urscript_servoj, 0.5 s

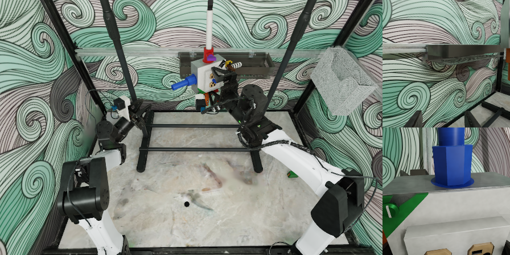R joints 32 103 93 13 2 -89, 493 -12 425, 87 49 7, -5 -5 100, 97. L joints 8 108 59 70 46 -15, 499 248 312, 73 -63 26, -65 -76 0, 41. Camera -52 74 844, 63 -1 -78, -1 -100 1
servoj([0.5582, 1.8038, 1.6167, 0.2302, 0.0306, -1.5601]) # right
rq_move(0) # right
servoj([0.1414, 1.8810, 1.0279, 1.2257, 0.8009, -0.2701]) # left
rq_move(146) # left

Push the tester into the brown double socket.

servoj([0.5659, 1.6759, 1.4948, 0.2196, 0.0375, -1.5607]) # right
rq_move(1) # right
rq_move(145) # left
